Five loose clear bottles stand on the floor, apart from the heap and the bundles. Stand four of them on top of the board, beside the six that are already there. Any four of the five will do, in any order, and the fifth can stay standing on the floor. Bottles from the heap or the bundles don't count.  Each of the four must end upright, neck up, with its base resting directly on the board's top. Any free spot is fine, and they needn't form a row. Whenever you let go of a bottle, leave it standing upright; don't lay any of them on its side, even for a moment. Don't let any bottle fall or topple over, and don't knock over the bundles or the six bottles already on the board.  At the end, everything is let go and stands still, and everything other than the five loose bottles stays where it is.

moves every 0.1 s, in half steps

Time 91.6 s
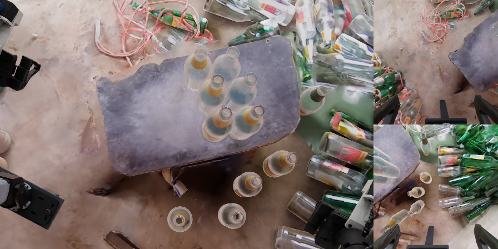C579 R575694246520589541589501455093 L415694323520589541589501454093

R488512502500502500474
R476526504500502500474
R446556510498512501485
R426572513498524501500
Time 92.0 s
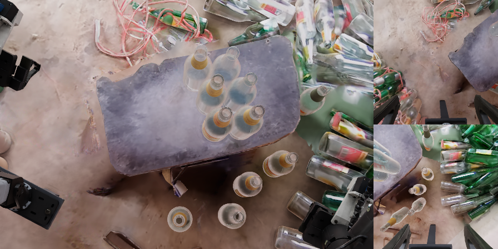C579 R568702246518591538590501455068 L415694323520589541589501454093

R418584514500536500500
R425588515503550497500
R435590514506558494500
R439588513510562492500
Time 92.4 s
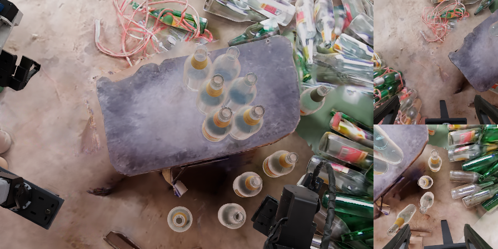C579 R550719248521593530584498446068 L415694323520589541589501454093

R441590506519560487500
R440592497526558483500
R442596484536548475500
R443594477543540470500
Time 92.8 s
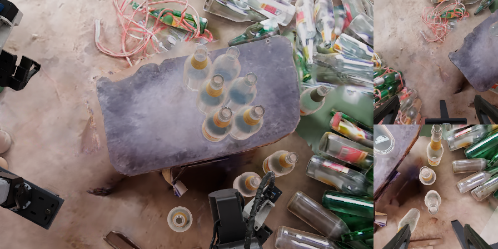C579 R536739244534590528575493434068 L415694323520589541589501454093

R457580475543530472500
R469564477543524477500
R487540487537522485500
R497528492528520490500
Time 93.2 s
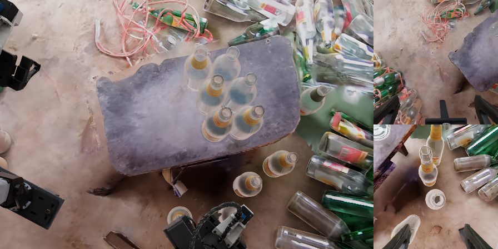C579 R528752238543582538571495430068 L415694323520589541589501454093

R506506500521516493500
R510496503514512493500
R513492502510508492500
R515494499506506492500
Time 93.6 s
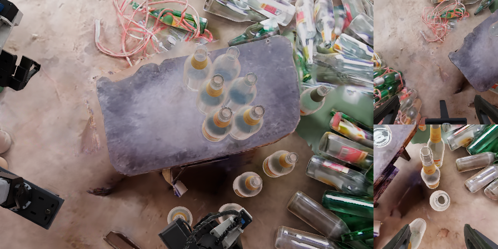C579 R527753239544580541567501426068 L415694323520589541589501454093

R515494499503504490500
R516494497503502490500
R514496497501502491500
R511498496500500494500
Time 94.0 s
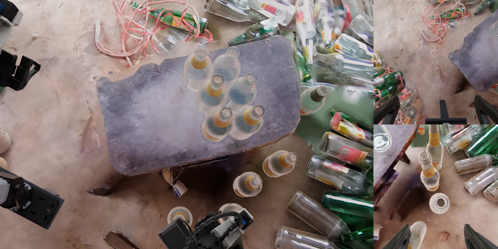C579 R528752239547578542566501425068 L415694323520589541589501454093

R509498495
R504500494
R503500497
hold
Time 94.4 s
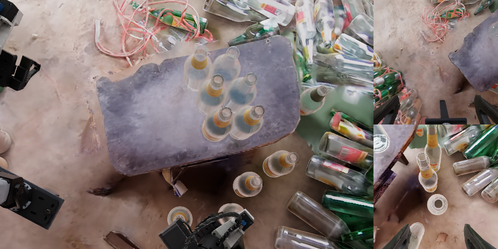C579 R529752238548577542566499425068 L415694323520589541589501454093

hold
hold
R505514502
R512530504
R522556514
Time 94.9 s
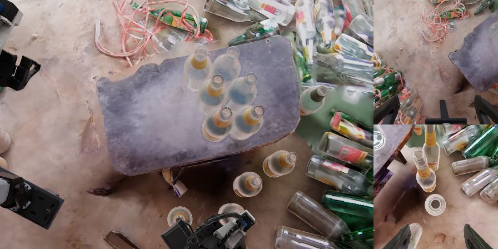C579 R531755237549577541566498425068 L415694323520589541589501454093

R527574529
R522574539
R510564547506494506500
R494540551510492509500
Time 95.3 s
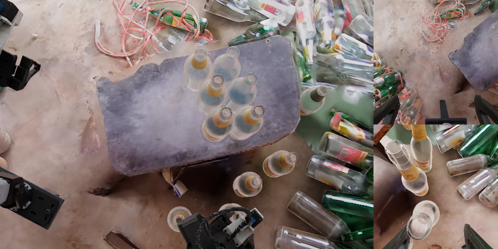C579 R538766239552577537565493424068 L415694323520589541589501454093

R490528544510492509500
R485516535510494509500
R486510526508496510500
R487506517505498509500
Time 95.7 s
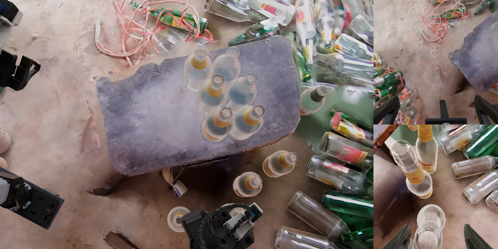C579 R537768242551576541566496425068 L415694323520589541589501454093

R489506512503498508500
R491506510500498506500
R490508508500498506500
R492506507
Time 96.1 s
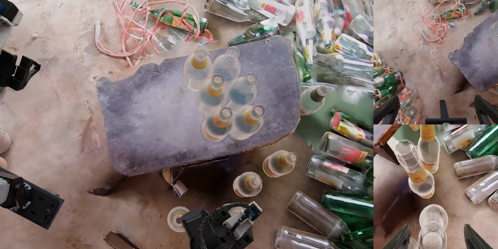C579 R537769243549577542567498426068 L415694323520589541589501454093

R493504504
R497502503
hold
hold
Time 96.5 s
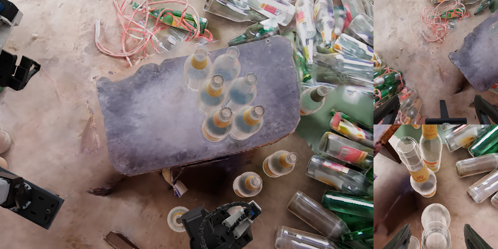C579 R536769243548577542567499426068 L415694323520589541589501454093

hold
hold
R500498500500500500460
R500498500500500500460
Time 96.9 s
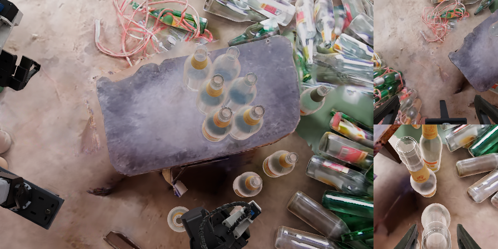C579 R536769243548577542567499426040 L415694323520589541589501454093

R500498500500500500460
R500498500500500500471
R502498499500500500473
R502498499500500500473
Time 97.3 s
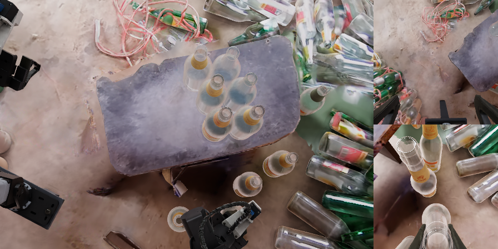C579 R536769243547577542567499426028 L415694323520589541589501454093

R502498499500500500473
R500490500
R500480500
R494458502
R492438507504498499490
R489430517508498497490
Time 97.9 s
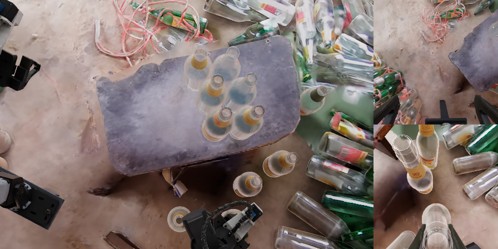C579 R536766241546580539568496426028 L415694323520589541589501454093

R488434521510498499490
R491456516509498497490
R497470510507500496490
R499478511507500496490
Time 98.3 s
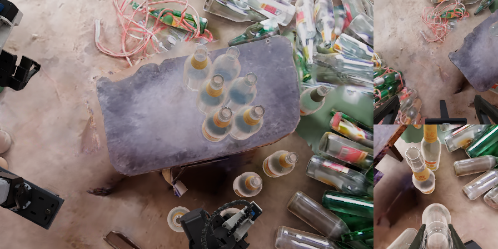C579 R535762241546580539569496427028 L415694323520589541589501454093

R497478516509502497490
R495476521512502498490
R495476523515502499490
R495478523515502499490
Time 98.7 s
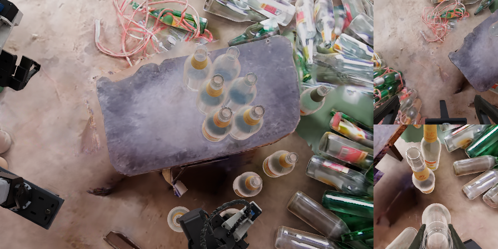C579 R535761241546580539569496427028 L415694323520589541589501454093

R500482517512502498490
R502486512509502497490
R503490509508500497490
R503494508
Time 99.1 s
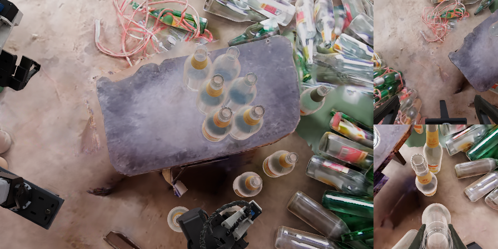C579 R534759243547578542568498427028 L415694323520589541589501454093

R501496504
hold
hold
hold
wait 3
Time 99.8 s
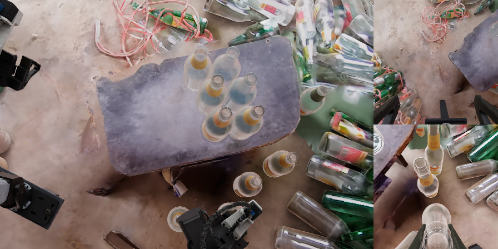C579 R534759244547577543568500427028 L415694323520589541589501454093

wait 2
R501504497
R496488499
R492472501498496501490
R478430510498490501490
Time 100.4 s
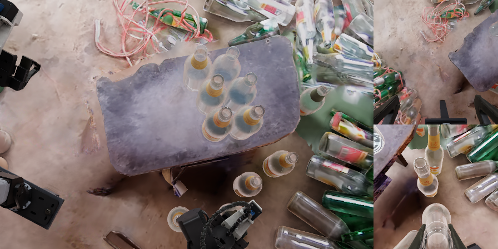C579 R534757243547577543569499428028 L415694323520589541589501454093

R464390519500482500490
R455358537501474502490
R460346543500470500490
R465350552494462496490
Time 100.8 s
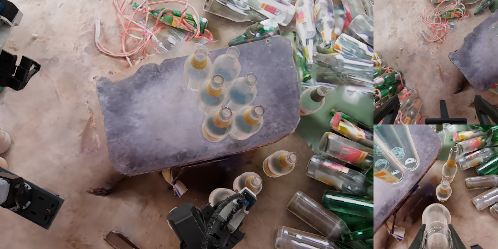C579 R527733252540574554577505437028 L415694323520589541589501454093

R462360555490454495490
R449376566488444496490
R433386576488434496490
R404408588489426498490
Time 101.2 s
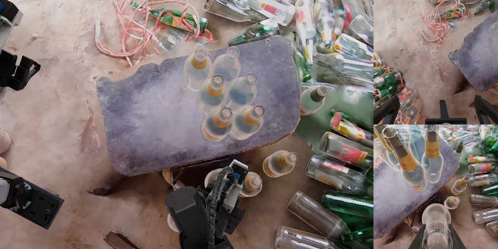C579 R521711263529573561590501456028 L415694323520589541589501454093

R383422595492420501490
R360442603497418503490
R344452605500416506490
R330460609503414509490
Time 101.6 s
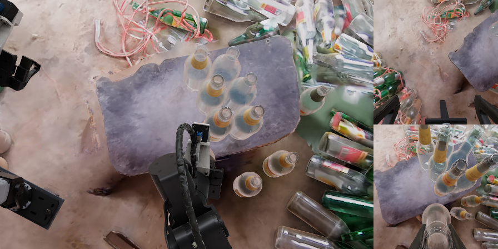C579 R506704278511577563599495489028 L415694323520589541589501454093

R317460614508412512490
R317466608512414515490
R323472599512416517490
R348488580512428517490
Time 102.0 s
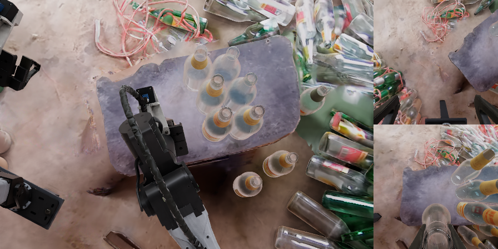C579 R484704294489578562597495525028 L415694323520589541589501454093

R370500564512438517490
R401512543510452518490
R419518530511464519490
R436512522512474521490
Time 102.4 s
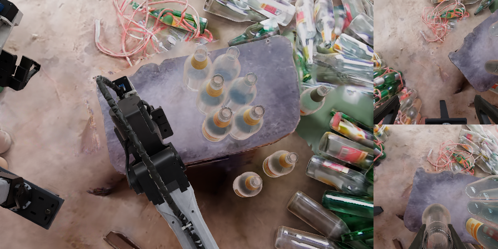C579 R476711299479579558591494541028 L415694323520589541589501454093

R445514519512480521490
R452506514511482519490
R455502511509484520490
R458502506506486517490
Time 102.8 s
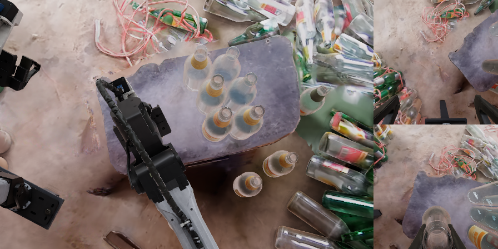C579 R474713301476576561590494543028 L415694323520589541589501454093

R461504503501486516490
R462504500501486515490
R461504499501486515490
R461504499499486515490
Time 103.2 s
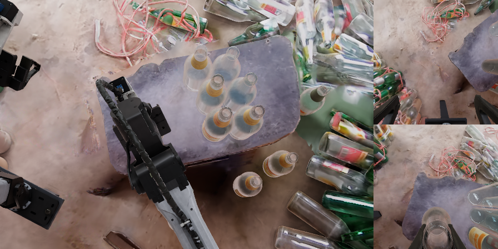C579 R474713302475575562590494543028 L415694323520589541589501454093

R463504498499486515490
R467504497498488513490
R468504494498488513490
R472504493496490512490
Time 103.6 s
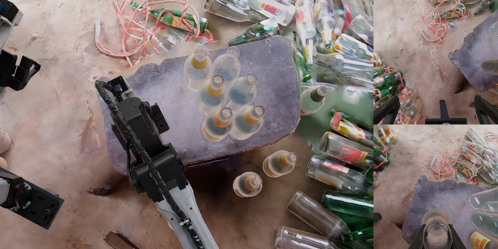C579 R472713303473572563589495545028 L415694323520589541589501454093

R475506490495492510490
R481506488493492509490
R490506491493496504490
R497506492
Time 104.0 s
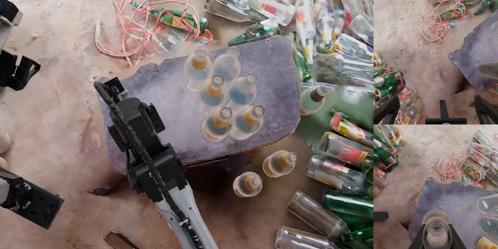C579 R469713302466572561587500549028 L415694323520589541589501454093

R503506497
R506506498
R506506498
R506506498
R506506498
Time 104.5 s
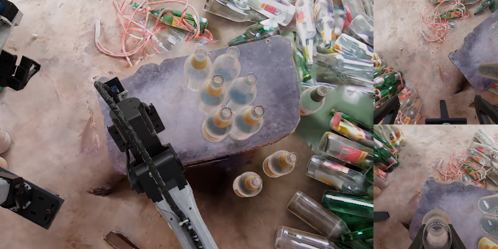C579 R469713302466572561587500549028 L415694323520589541589501454093

R506506498
R506506498
R504504501
R504504501
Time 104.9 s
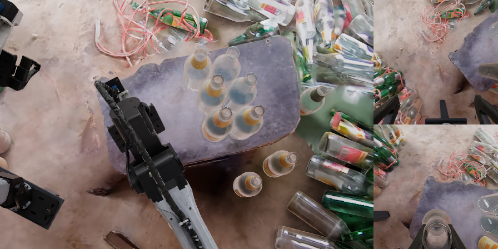C579 R469713301466573560588501548028 L415694323520589541589501454093

R504504501
R504504501
R504504501
R504504501501502497540
R504504501501502497540
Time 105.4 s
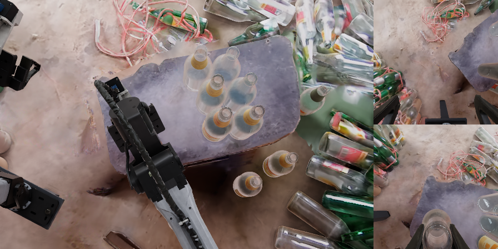C579 R469713301466573560588501548049 L415694323520589541589501454093

R504504501501500497534
R503502503
R504500505
R504500505
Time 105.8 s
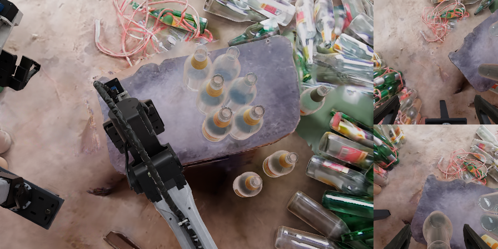C579 R469713301467574559587501549067 L415694323520589541589501454093

R504500505
R506486498502502499500
R507472491
R516468471500508500500
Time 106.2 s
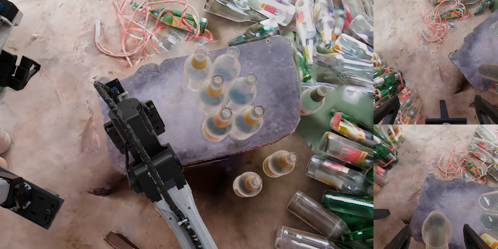C579 R469714300468574558588500548067 L415694323520589541589501454093

R526468453497514499500
R539486417493528498500
R546508387489540499500
R554540367487550498500
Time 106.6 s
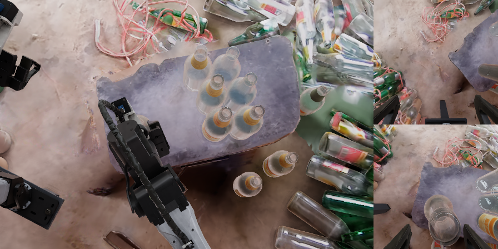C579 R474717287476578558592500538067 L415694323520589541589501454093

R559558365487558498500
R565572370489562499500
R567574375494566500500
R566574380499564503500
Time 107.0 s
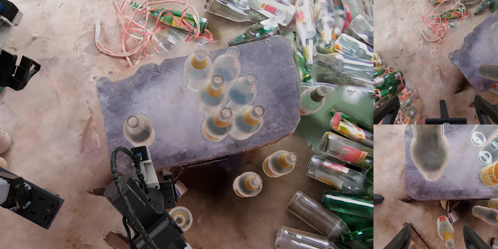C579 R481732264493584554599498515067 L415694323520589541589501454093

R565572382501564504500
R565572387503560503500
R564570391506558504500
R558560406508548504500
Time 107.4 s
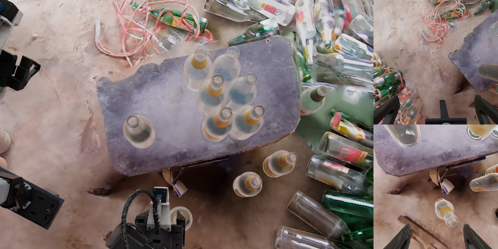C579 R489747244506586551600497493067 L415694323520589541589501454093

R555548420508540504500
R543528447510530503500
R534514465509522501500
R525500485509516501500
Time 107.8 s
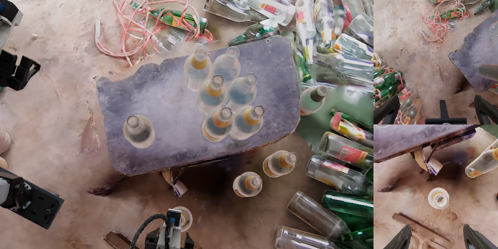C579 R494754234511585551598499482067 L415694323520589541589501454093

R520494495506512500500
R517490500506508498500
R517490500505506496500
R517490500505504496500
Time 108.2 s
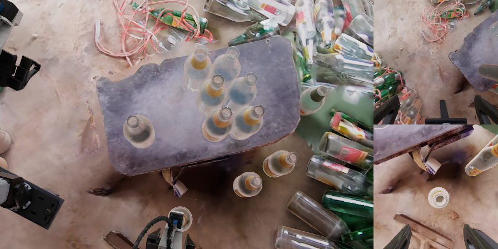C579 R494754233511585552598501479067 L415694323520589541589501454093

R517490500504504494500
R515492499504502494500
R510496499
R506496500
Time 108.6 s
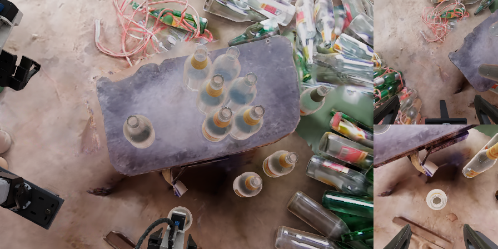C579 R495753234513583554598499478067 L415694323520589541589501454093

R504498499
hold
hold
hold
